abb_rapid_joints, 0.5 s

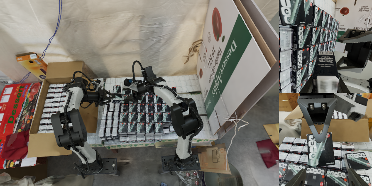R joints 22 111 83 -30 -59 -54, 356 69 174, -7 89 -45, 100 7 -1, 67. L joints 10 102 74 -63 63 0, 338 141 172, 15 -88 -46, 11 -45 89, 32. Camera -81 3 967, 49 -2 -87, -4 -100 0
T_ROB_R: MoveAbsJ [22.1,110.6,82.7,-30.4,-58.6,-53.9], vmax, fine, tool0;
T_ROB_R: g_MoveTo 67.0;
T_ROB_L: MoveAbsJ [10.4,102.1,74.0,-63.3,62.7,-0.3], vmax, fine, tool0;
T_ROB_L: g_MoveTo 32.0;

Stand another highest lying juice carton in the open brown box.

T_ROB_R: MoveAbsJ [22.5,104.5,75.8,-22.2,-47.7,-37.1], vmax, fine, tool0;
T_ROB_R: g_MoveTo 62.9;
T_ROB_L: MoveAbsJ [21.5,100.6,80.6,-76.5,52.8,-3.4], vmax, fine, tool0;
T_ROB_L: g_MoveTo 26.2;
